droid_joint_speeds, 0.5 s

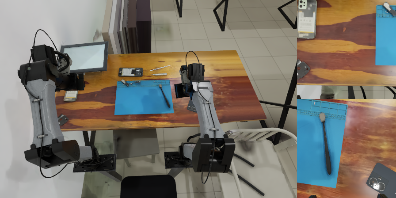R joints -3 68 60 -49 -6 -9, 304 -229 192, 54 7 -84, 14 -99 0, 60. L joints 13 76 97 -84 6 10, 271 276 311, 46 0 -89, 2 -100 1, 92. Camera -168 -43 890, 52 -1 -85, -4 -100 -1

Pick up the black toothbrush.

[0.18, 0.10, -0.48, 0.68, 0.00, 0.03, 0.53, 0.00, 0.00, 0.00, 0.00, 0.00, 0.00, 0.00]
